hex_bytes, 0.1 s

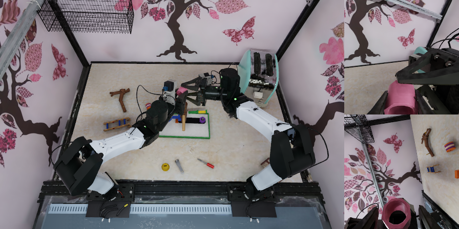R 56 660 482, -95 20 24, 15 97 -21, 56. L 42 659 475, 51 8 86, 85 -23 -48, 35. Camera 918, 0 87 49, 100 0 0

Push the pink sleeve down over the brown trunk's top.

8008008008008008006207F67E87FC81B7FD80BFFF
